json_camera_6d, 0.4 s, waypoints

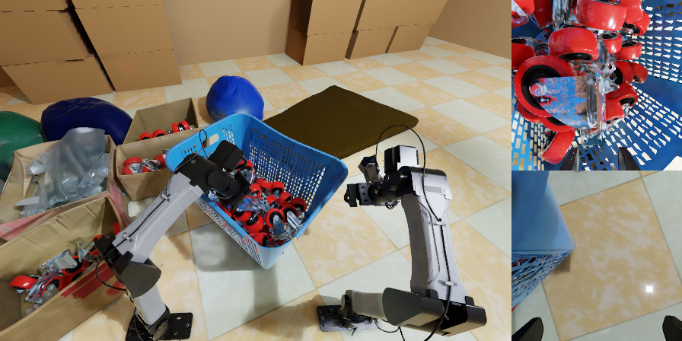R 341 89 656, -5 27 96, 100 -2 6, 92. L -33 89 668, 43 40 81, 72 -69 -5, 31. Camera 833, 1 -68 -73
{"right": {"position": [0.341, 0.089, 0.656], "rotation": [-0.034, -0.963, 0.266, 0.998, -0.019, 0.057], "gripper": 0.092}, "left": {"position": [-0.033, 0.089, 0.668], "rotation": [-0.538, -0.608, 0.583, 0.724, -0.688, -0.050], "gripper": 0.031}}

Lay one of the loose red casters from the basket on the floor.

{"right": {"position": [0.341, 0.089, 0.656], "rotation": [-0.034, -0.963, 0.266, 0.998, -0.019, 0.057], "gripper": 0.092}, "left": {"position": [-0.021, 0.103, 0.698], "rotation": [-0.590, -0.546, 0.595, 0.677, -0.736, -0.004], "gripper": 0.031}}
